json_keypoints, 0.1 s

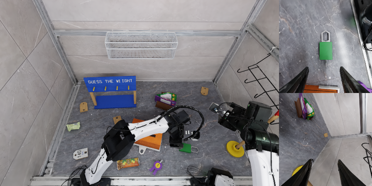R 262 -345 302, 83 -4 -56, 49 -43 76, 60. L 205 -171 82, -8 -44 -89, -98 21 -2, 73. Camera -121 65 891, 64 -1 -77, -1 -100 1
{"right": {"points": [162.5, -340.1, 369.0, 242.1, -327.6, 271.4, 281.5, -362.4, 332.1]}, "left": {"points": [214.8, -117.9, 189.0, 159.6, -161.2, 81.0, 250.8, -181.2, 82.8]}}

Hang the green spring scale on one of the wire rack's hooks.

{"right": {"points": [163.7, -339.8, 369.1, 243.3, -326.6, 271.3, 283.2, -361.3, 332.9]}, "left": {"points": [213.4, -123.6, 170.7, 157.3, -163.5, 61.8, 249.2, -182.9, 62.0]}}
